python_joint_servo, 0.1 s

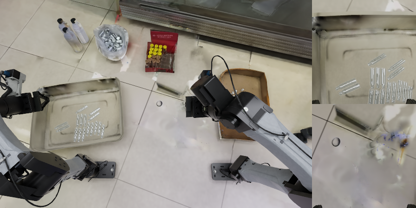R joints 46 74 78 -69 11 39, 226 -126 239, 44 18 -88, 11 -98 -14, 82. L joints 48 80 84 -77 24 37, 235 474 240, 47 -7 -88, 10 -99 14, 82. Camera -4 3 851, 35 4 -94, 1 -100 -3
right.servo_j([0.795, 1.284, 1.364, -1.196, 0.193, 0.678])
right.gripper.move(0.082)
left.servo_j([0.844, 1.394, 1.459, -1.351, 0.410, 0.650])
left.gripper.move(0.082)

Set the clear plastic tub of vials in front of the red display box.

right.servo_j([0.916, 1.347, 1.364, -1.140, 0.242, 0.831])
right.gripper.move(0.076)
left.servo_j([0.924, 1.455, 1.451, -1.329, 0.473, 0.752])
left.gripper.move(0.076)
